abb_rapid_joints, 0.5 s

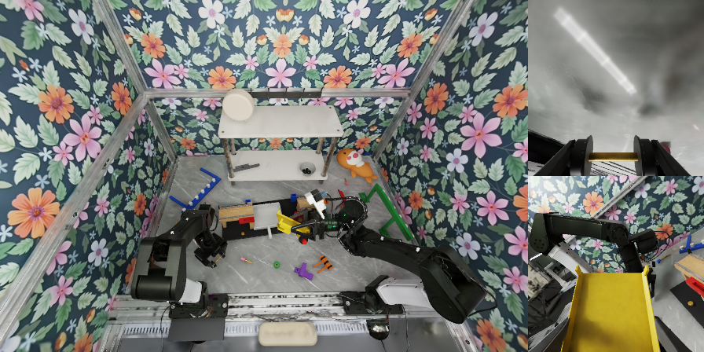R joints 31 74 27 50 -62 39, 196 -20 255, -4 100 1, 80 4 -59, 68. L joints -3 83 41 -59 13 -53, 159 262 40, -22 -20 -95, 77 -63 -5, 65. Camera -125 84 908, 63 -1 -78, -2 -100 0
T_ROB_R: MoveAbsJ [30.8,73.7,27.1,50.2,-61.7,39.0], vmax, fine, tool0;
T_ROB_R: g_MoveTo 67.9;
T_ROB_L: MoveAbsJ [-2.8,82.9,40.6,-59.4,13.2,-52.9], vmax, fine, tool0;
T_ROB_L: g_MoveTo 65.2;

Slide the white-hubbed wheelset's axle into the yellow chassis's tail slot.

T_ROB_R: g_MoveTo 51.5;
T_ROB_L: MoveAbsJ [-8.1,68.8,51.4,-75.6,7.6,-68.7], vmax, fine, tool0;
T_ROB_L: g_MoveTo 49.5;
